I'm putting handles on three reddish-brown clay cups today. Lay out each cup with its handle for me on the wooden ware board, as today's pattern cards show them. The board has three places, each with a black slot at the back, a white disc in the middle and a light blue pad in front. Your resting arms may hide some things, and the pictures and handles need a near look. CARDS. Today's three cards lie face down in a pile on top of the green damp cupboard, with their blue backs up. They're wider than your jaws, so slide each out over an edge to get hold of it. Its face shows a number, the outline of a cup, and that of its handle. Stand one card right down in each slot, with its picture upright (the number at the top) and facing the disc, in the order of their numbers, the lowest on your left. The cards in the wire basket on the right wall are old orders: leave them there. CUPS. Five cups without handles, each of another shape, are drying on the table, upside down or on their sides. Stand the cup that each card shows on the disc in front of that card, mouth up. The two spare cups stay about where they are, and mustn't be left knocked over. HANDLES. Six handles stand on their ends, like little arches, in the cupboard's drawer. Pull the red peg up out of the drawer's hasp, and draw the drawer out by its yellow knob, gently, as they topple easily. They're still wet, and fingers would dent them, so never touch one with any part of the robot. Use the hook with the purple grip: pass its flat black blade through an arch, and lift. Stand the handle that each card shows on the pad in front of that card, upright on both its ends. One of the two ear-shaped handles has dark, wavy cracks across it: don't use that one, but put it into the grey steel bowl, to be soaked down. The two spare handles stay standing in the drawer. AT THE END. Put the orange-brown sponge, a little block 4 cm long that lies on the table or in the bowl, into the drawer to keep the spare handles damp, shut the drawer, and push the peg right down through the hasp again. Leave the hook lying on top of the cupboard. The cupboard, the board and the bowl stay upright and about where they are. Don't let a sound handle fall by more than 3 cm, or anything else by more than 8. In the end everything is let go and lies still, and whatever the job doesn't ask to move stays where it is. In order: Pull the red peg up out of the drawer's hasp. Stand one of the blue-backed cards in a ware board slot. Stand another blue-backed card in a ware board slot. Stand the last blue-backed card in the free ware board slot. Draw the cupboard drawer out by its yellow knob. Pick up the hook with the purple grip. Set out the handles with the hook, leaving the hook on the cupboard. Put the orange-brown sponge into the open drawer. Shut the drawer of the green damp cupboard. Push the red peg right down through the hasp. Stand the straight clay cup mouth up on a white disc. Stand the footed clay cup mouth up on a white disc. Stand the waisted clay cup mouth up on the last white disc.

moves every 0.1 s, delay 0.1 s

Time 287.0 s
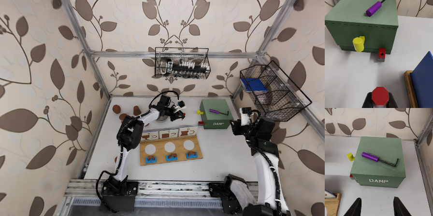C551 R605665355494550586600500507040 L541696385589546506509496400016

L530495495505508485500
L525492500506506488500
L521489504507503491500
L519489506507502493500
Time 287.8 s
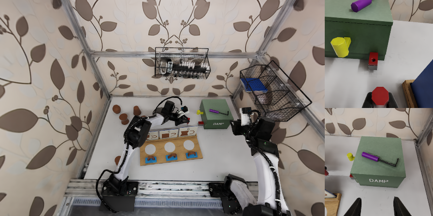C551 R605665355494550586600500507040 L550705383593537500503493400016

L516483512509499495500
L515484511509499496500
L513483510509499496500
L512480510509500495500
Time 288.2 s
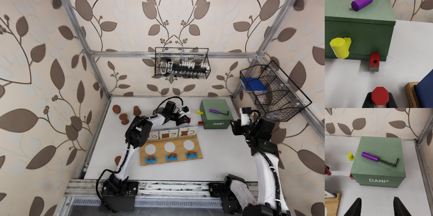C551 R605665355494550586600500507040 L552706384593538500503493400016

L511478510509500495500
L511478510509500495500
L510479510509500495500
L509482508507500495500
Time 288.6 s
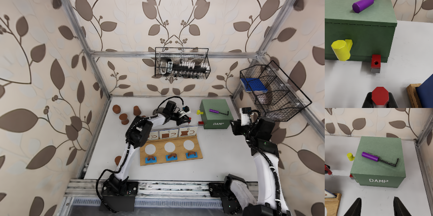C551 R605665355494550586600500507040 L553705385593537501503496400016

L506488504505500497500
L503495502
hold
hold
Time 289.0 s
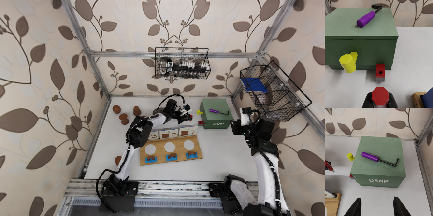C551 R605665355494550586600500507040 L555701386594534503503501400016

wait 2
L505503501
L511504501499499501500
L523504500
L530503498497499501500
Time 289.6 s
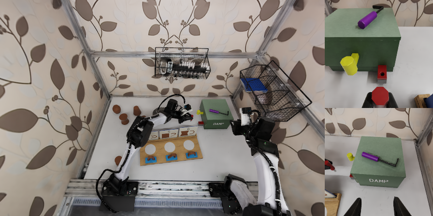C551 R605665355494550586600500507040 L557701387594533504503502400016

L526503497497499501500
L520502498497499501500
L515502500498498501500
L513501503
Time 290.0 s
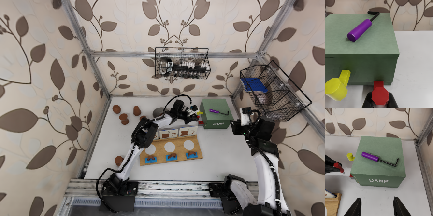C551 R605665355494550586600500507040 L567701385595532503502503400016

L510501503499498500500
L509501501
L507502500
L507501499
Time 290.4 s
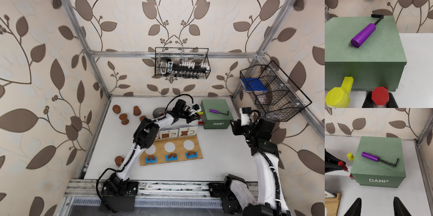C551 R605665355494550586600500507040 L570700387595532505504504400016

L507501498499500500500
L506503498
L507505498499501501500
L505504499
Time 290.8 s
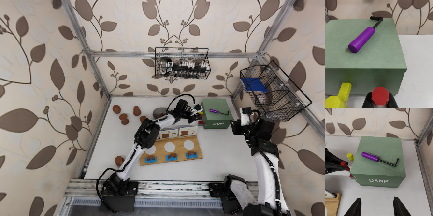C551 R605665355494550586600500507040 L573700387595531505504504400016

L503503499
L500502499
L499503499
L499503499
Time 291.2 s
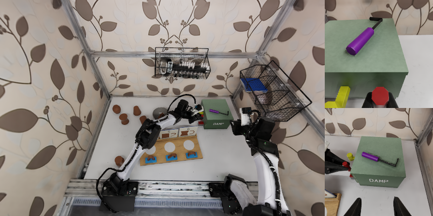C551 R605665355494550586600500507040 L574700387595531504503504400016

L499503499
L499502499
hold
hold
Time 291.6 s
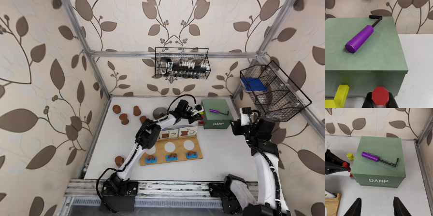C551 R605665355494550586600500507040 L574701386595532504503503400016

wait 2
L500503500
L500506500
L500506500
L500508500499500500500
L500509499
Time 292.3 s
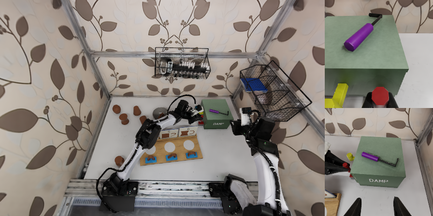C551 R605665355494551586600500507040 L574702386595532504503502400016

L500508499
L500509499499500501500
L500511500
L500511499
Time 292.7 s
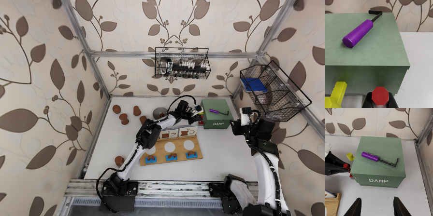C551 R605665355494551586600500507040 L574704386594533503503502400016

L500511499
L500510499499500501500
L499510500
L499512499
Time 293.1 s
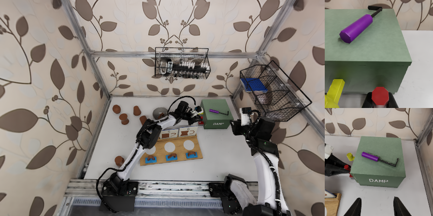C551 R605665355494551586600500507040 L574705386594533503503501400016

L499514499498500501500
L499515499
L499516499497500502500
L499514498497500502500
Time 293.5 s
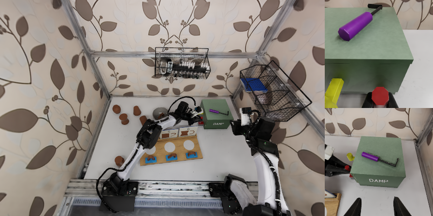C551 R605665355494551586600500507040 L574707386594533503503501400016

L499510498
L499508498
L499508498
L499508498
L499508498
L499508498
L499507498
L499507498
L499507498
L499507498
L498506498
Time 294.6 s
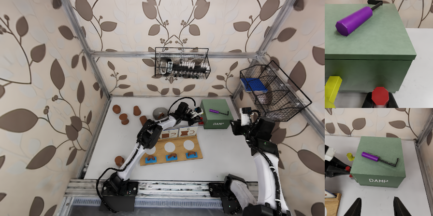C551 R605665355494551586600500507040 L574708386594534503503501400016

L498505498
L498504498
L499504498
L499504498
L499504498
L499504498
L499503498
L499504498
L499503498
L499503498499500501528
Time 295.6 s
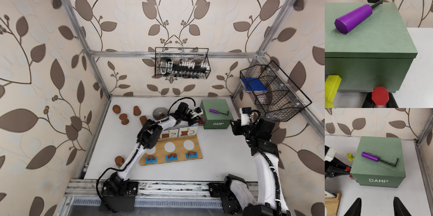C551 R605665355494551586600500507040 L574709386594534503503501400016

L499503498499500501528
L500499500501500499517
L502489504504500497500
L490473504507502495500
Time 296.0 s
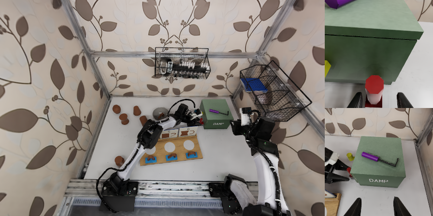C551 R605665355494551586600500507040 L572714385592539501503494400042

L477462504509503494500
L464450501508503495500
L454435503507501495500
L467435505509501494500
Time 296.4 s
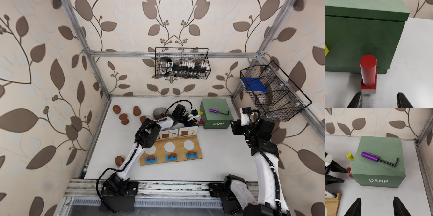C551 R605665355494551586600500507040 L565714383592540498502492400042

L471423504509499494500
L472421501508497495500
L469432502504489497500
L469439506503482497500
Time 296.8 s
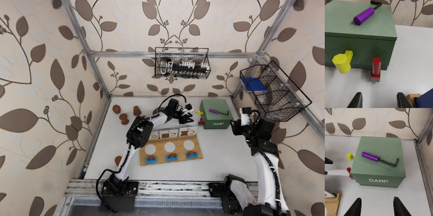C551 R605665355494551586600500507040 L555699384593538502504493400042

L467453508500476499500
L466462509498472500500
L465469507496472501500
L464471506495472502500
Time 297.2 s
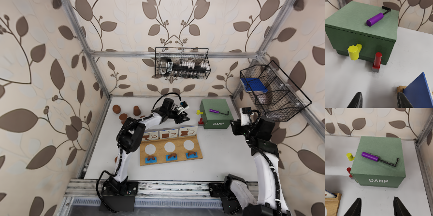C551 R605665355494551586600500507040 L545693382589542515523486404042

L463470507496472502500
L464471508497472502500
L469473508499477501500
L473473509500479501500
